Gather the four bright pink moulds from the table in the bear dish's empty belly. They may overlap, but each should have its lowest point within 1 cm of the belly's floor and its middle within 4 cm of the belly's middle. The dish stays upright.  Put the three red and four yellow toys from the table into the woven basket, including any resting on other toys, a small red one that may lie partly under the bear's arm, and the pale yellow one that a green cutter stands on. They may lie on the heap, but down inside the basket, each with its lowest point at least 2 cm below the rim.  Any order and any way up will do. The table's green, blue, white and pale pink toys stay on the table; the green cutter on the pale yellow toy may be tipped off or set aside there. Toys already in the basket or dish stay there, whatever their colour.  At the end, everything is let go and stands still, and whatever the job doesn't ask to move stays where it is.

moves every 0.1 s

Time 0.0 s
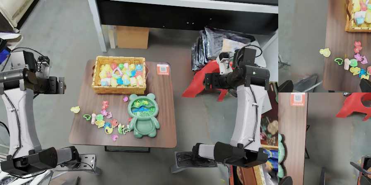C560 R587653352500587548600500500092 L411657347498590544600500503092

L500507501498504502468
L500513501497508504468
L500530502493518508484
L500542504490527512500
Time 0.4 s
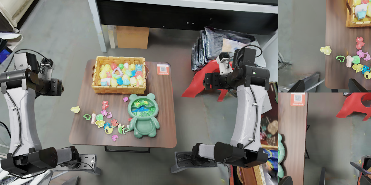C560 R587653352500587548600500500092 L411663346499592540600503495061

L501553506488537515500
L500558509488544517500
L499562510488548517500
L498562511488551516500
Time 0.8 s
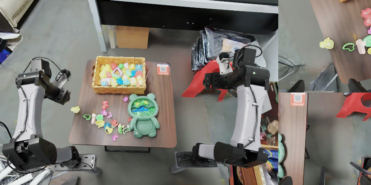C560 R587653352500587548600500500092 L412683347501597524589510456061

L499561511488552514500
L499561511488553511500
L499559509488552509500
L499557507489550507500
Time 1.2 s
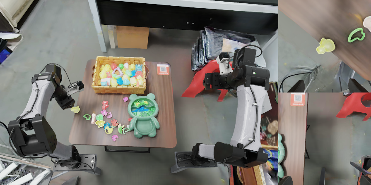C560 R587653352500587548600500500092 L411703349500600509557507418061

L499547505491543505500
L500539503492537503500
L500525501494527502500
L501517498495520501500
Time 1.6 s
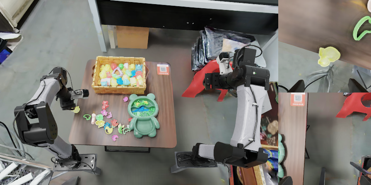C560 R587653352500587548600500500092 L411715352500600504527504404061

L501510495496512501500
L502507493495508501500
L502506491495505501500
L502506490494504500500
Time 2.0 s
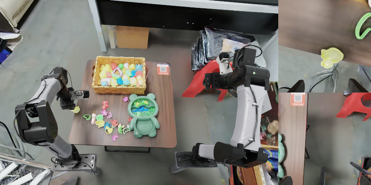C560 R587653352500587548600500500092 L411715353499600504521505402061

L502505490495503500500
L502505490495503500500
L502505490495502500500
L502505490494502500500
L502505489494502500500
L502505489494502500500
L502505489494502500500
L502505489494502500500
L502505489495502500500
L502505489494502500500
L502505489494502500500
L502505489494502500500
L502504490495502500500
L502504489494502500500
L502504490495502500500
L502504490495502500500
L502504490495502500500
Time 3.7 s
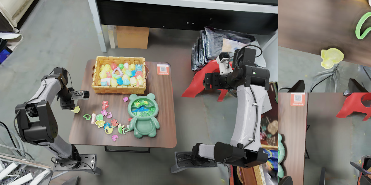C560 R587653352500587548600500500092 L411716353499600504520504402061

L502504490495501500500
L502504490495501500500
L502503490495501500500
L501503490495501500500
L501503490495501500500
L502508490495501500500
L503513491496501500500
L503520492496501500500
L503524496
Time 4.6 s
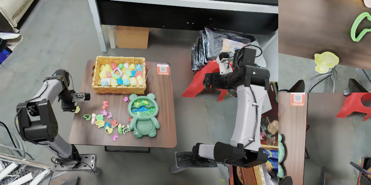C560 R587653352500587548600500500092 L411720351499600500519500402061

L502524499
L501522501
L500516502
L500511502
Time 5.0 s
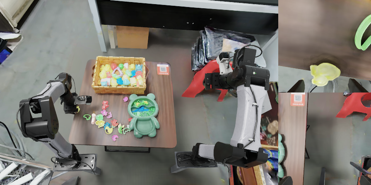C560 R587653352500587548600500500092 L412726351499600500518500402061

L500506501
L500504500
L500503498
L501503497
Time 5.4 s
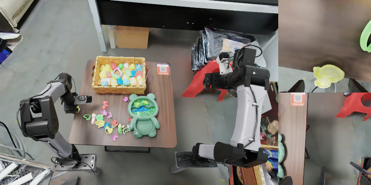C560 R587653352500587548600500500092 L412727352499600501518502402061

L501503497
L501503496
L501503496
L501502496
L500502496
L500502497
L501502497
L501502496
L501502497
L500502497
L500502497
L501502497
L501502497
L501502497
L500502497
L500502497
L500502497
L500501497
L500501497
L500501497
L501501497
L501503497
L500505497
L500509497
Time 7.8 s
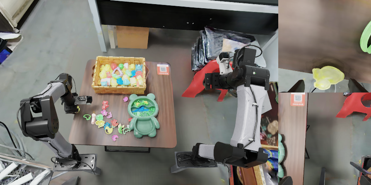C560 R587653352500587548600500500092 L412728351499600501518501402061

L500512497
L500512498
L500510499
L500507500
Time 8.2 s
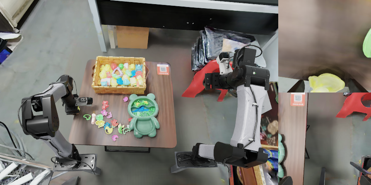C560 R587653352500587548600500500092 L412731351499600500518500402061

L500505499
L500507499
L500509498
L500509498
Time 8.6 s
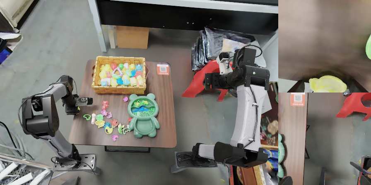C560 R587653352500587548600500500092 L412732351499600501518501402061

L500508498
L500508497
L500508497
L500508497
L500508497
L500508497
L500508497
L500503497498499500495
L500498498498499500495
L500498499499499500494
L500498500499499500494
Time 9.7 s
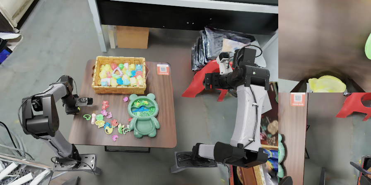C560 R587653352500587548600500500092 L412732351499600500518501402054

L500498500499499500494
L500498500499499500494
L500498500499499500494
L500498500499499500494
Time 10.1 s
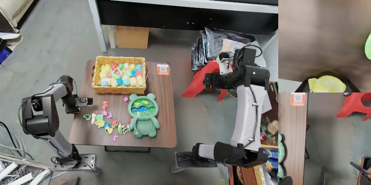C560 R587653352500587548600500500092 L412732351499600500518500402045

L500498500499499500494
L500498500500499500494
L500498500500499500494
L500499499500499500495
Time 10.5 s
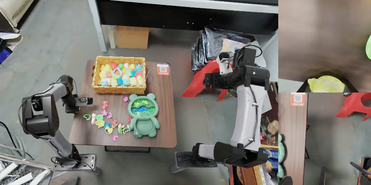C560 R587653352500587548600500500092 L412732351499600500518500402042

L500499499500500500495
L500498499500500500507
hold
hold
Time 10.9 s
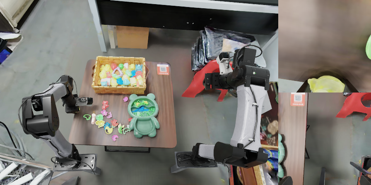C560 R587653352500587548600500500092 L412732351499600500518500402042

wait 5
L500491500
L500483500
L500463501
L500445502
